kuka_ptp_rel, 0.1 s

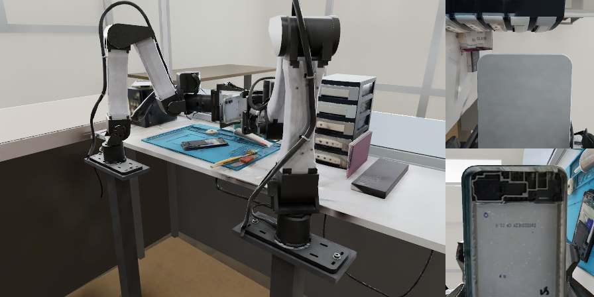R joints 43 90 25 63 -20 89, 262 13 176, 45 89 -3, -1 -3 -100, 75. L joints -24 96 26 71 48 -92, 289 42 174, 31 -95 2, 1 2 100, 91. Camera -494 -560 380, 71 62 -33, 65 -76 0

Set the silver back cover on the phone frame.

R: GRIP(70.0)
L: PTP_REL {A1 -0.32, A2 0.16, A3 0.39, A4 -0.23, A5 -0.31, A6 0.01}
L: GRIP(91.8)
